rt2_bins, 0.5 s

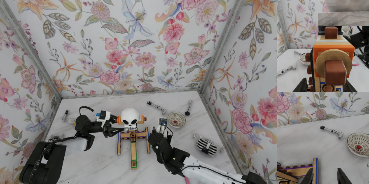R 323 -137 183, 92 -4 -38, -9 -99 -11, 36. L 339 47 223, 0 -100 5, -100 0 0, 54. Camera -60 -28 866, 70 -3 -72, -6 -100 -2

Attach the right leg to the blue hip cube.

0 155 98 114 148 180 82 159 128 128 128 128 128 128 109
